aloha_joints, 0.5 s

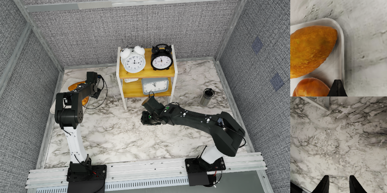R joints 50 86 56 -27 -4 50, 232 -9 115, 29 45 -85, 10 -89 -44, 29. L joints -3 123 81 -19 -20 24, 500 329 27, 47 31 -82, -26 -85 -46, 0. Camera -182 -6 997, 54 -2 -84, -6 -100 -2
[-0.058, 2.150, 1.407, -0.328, -0.349, 0.419, 0.00, 0.873, 1.508, 0.969, -0.463, -0.071, 0.865, 0.32]

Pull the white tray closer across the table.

[-0.163, 1.851, 0.980, -0.188, -0.256, 0.545, 0.00, 0.873, 1.508, 0.969, -0.463, -0.071, 0.865, 0.31]
